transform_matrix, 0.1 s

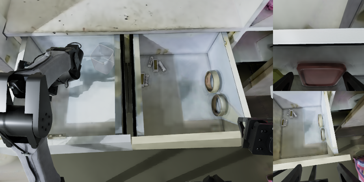R 169 -292 292, 65 -7 -76, -8 -100 2, 65. L 377 359 88, -2 89 -46, 100 2 -1, 91. Camera 53 1 728, 42 -3 -91, -2 -100 2
right matrix: 0.759 -0.080 0.646 0.169 -0.050 -0.997 -0.065 -0.292 0.649 0.017 -0.761 0.292; gripper: 0.065
left matrix: -0.003 1.000 -0.024 0.377 0.458 0.023 0.889 0.359 0.889 -0.008 -0.458 0.088; gripper: 0.091

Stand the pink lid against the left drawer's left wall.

right matrix: 0.759 -0.079 0.646 0.168 -0.048 -0.997 -0.065 -0.292 0.649 0.018 -0.760 0.292; gripper: 0.066
left matrix: -0.003 1.000 -0.018 0.378 0.459 0.017 0.888 0.354 0.888 -0.006 -0.459 0.092; gripper: 0.092
